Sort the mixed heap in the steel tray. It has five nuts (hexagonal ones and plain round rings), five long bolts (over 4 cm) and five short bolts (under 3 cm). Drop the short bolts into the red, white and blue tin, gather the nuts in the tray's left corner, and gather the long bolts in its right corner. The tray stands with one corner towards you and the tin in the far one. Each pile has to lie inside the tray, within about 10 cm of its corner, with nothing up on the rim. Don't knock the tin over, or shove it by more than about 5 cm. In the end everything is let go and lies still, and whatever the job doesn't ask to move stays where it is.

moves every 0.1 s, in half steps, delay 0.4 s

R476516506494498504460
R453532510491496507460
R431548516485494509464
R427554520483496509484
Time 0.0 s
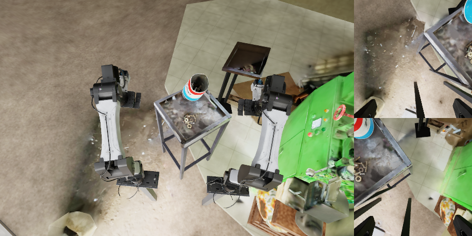C559 R581678368502590545600500495094 L445676373504588546600499493095

R432552526485500509491
R454538522489504507500
R454538520490504505500
R448542522488502503500
R436552523486500503500
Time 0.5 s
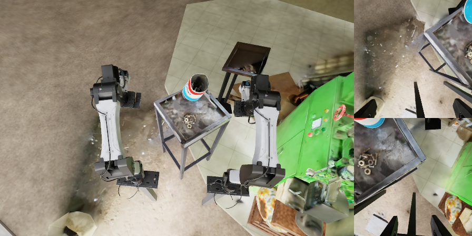C559 R568685369494593535600505503040 L445676373504588546600499493095

R450542520488502503500
R452544520488504501500
R448544520490502501500
R436554521486500499500
R449546518488500499500
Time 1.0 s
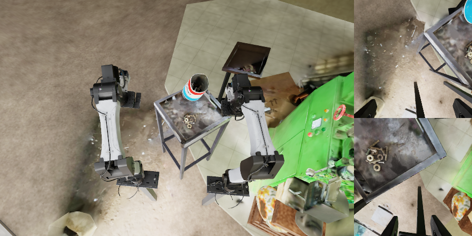C559 R557693372491596527600508505040 L445676373504588546600499493095

R453546518490502497500
R451548518490502497500
R439556519488502495500
R449548516488502495500
R453548518490502495500
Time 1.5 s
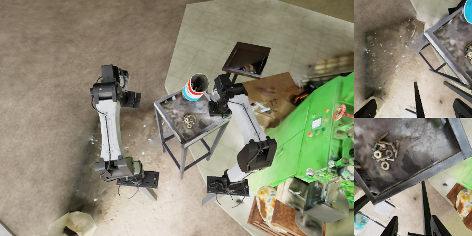C559 R545703375491598517599508507040 L445676373504588546600499493095

R452542522494502495500
R442548527493500493500
R450538522496500494500
R452542522494500495500
R456544522493500493500
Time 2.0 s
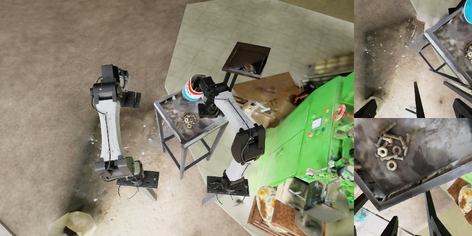C559 R535713376494600507600506508040 L445676373504588546600499493095

R458542522495500492500
R459552515493500493500
R465550513493500493500
R475536514496500494500
R481536514498500494500
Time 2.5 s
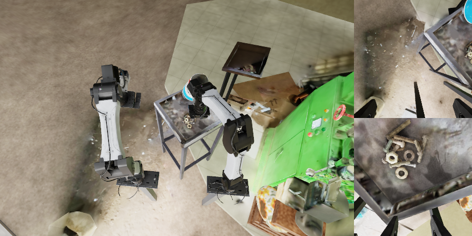C559 R524724380498600500599502510040 L445676373504588546600499493095

R489530509498500494500
R489530509498500494500
R493524507498500494500
R495520506
R497518506
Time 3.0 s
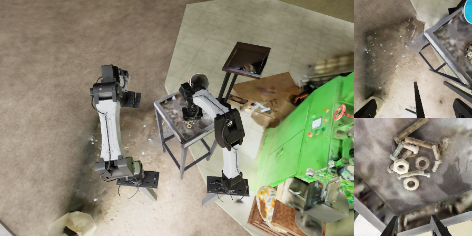C559 R520732381501600496599499512040 L445676373504588546600499493095

R499518506
R500524502502500498500
R502528498
R503530494
R502520496
